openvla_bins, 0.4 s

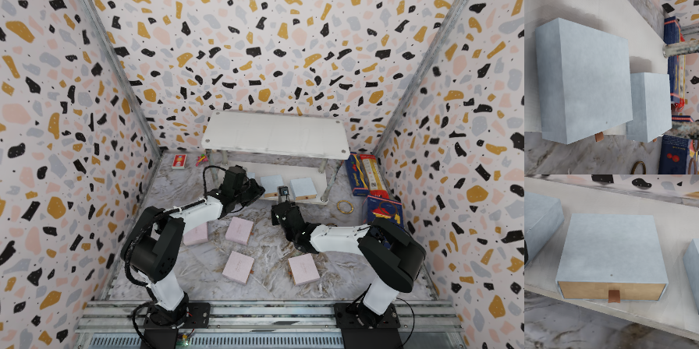R 70 113 888, -17 -41 90, 98 -15 12, 41. L -1 62 888, 63 -8 78, 62 -56 -55, 6. Camera 870, 2 -64 -77

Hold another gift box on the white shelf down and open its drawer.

128 128 128 128 128 128 112 128 128 128 128 128 128 12
